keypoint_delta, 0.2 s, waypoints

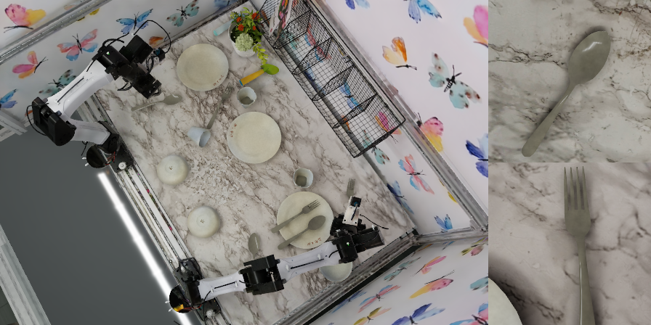R 345 1340 133, 21 80 57, 96 -7 -25, 29. L -327 1255 581, 17 97 16, 71 -1 -70, 89. Camera 1445, 0 97 23, 100 0 0

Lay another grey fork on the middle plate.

R512505500495497507505491511 L501500499502501499495499504
